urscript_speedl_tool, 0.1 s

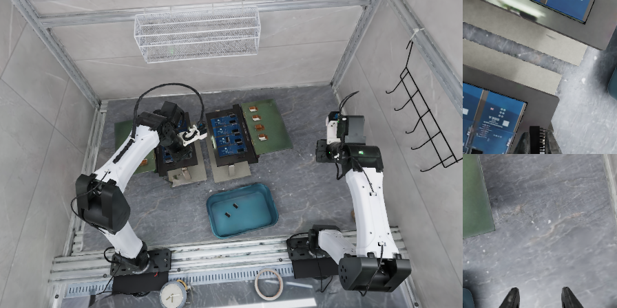R 293 729 405, 2 83 56, 100 -1 -2, 32. L -170 809 430, 26 96 11, 55 -6 -83, 12. Camera 973, -1 88 47, 100 1 0

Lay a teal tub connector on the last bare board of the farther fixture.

speedl(in_tool([0.000, 0.000, 0.000, 0.00, 0.00, 0.00]), a=5) # right
rq_move(161) # right
speedl(in_tool([-0.137, -0.238, -0.045, -0.12, 0.34, 0.57]), a=5) # left
rq_move(240) # left
